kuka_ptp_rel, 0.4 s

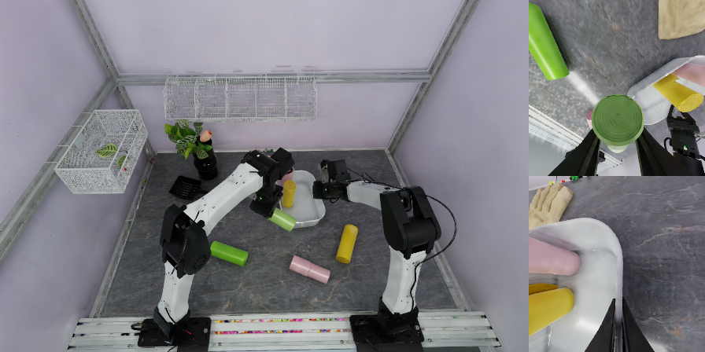R joints 13 116 72 -9 -8 12, 480 -166 48, 55 28 -79, 14 -96 -24, 5. L joints -42 115 114 -80 1 -103, 312 31 174, 10 -9 -99, 88 -46 13, 41. Camera -124 51 872, 64 -1 -77, -1 -100 0

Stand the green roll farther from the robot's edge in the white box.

R: PTP_REL {A1 6.86, A2 -4.56, A3 -6.52, A4 2.41, A5 6.14, A6 8.00}
R: GRIP(0.0)
L: PTP_REL {A1 -5.74, A2 -1.48, A3 -1.36, A4 3.07, A5 -13.16, A6 5.61}
L: GRIP(0.0)
